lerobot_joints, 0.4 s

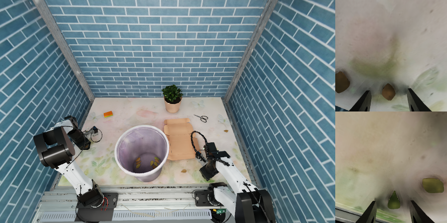R joints 7 59 26 -56 0 -26, 122 -292 13, 0 0 -100, 53 -85 0, 46. L joints 29 112 74 -52 0 69, 307 474 14, 0 1 -100, -65 -76 0, 49. Camera -125 -45 883, 64 -2 -77, -1 -100 2
{"right_j1.pos": 6.6, "right_j2.pos": 58.9, "right_j3.pos": 25.6, "right_j4.pos": -56.3, "right_j5.pos": -0.1, "right_j6.pos": -25.6, "right_grip.pos": 49, "left_j1.pos": 29.1, "left_j2.pos": 111.5, "left_j3.pos": 74.2, "left_j4.pos": -52.2, "left_j5.pos": 0.0, "left_j6.pos": 69.1, "left_grip.pos": 53}

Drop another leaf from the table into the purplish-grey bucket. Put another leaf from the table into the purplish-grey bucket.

{"right_j1.pos": 7.1, "right_j2.pos": 59.4, "right_j3.pos": 25.2, "right_j4.pos": -55.0, "right_j5.pos": 0.0, "right_j6.pos": -24.7, "right_grip.pos": 46, "left_j1.pos": 28.8, "left_j2.pos": 111.9, "left_j3.pos": 74.2, "left_j4.pos": -51.8, "left_j5.pos": -0.1, "left_j6.pos": 68.3, "left_grip.pos": 50}
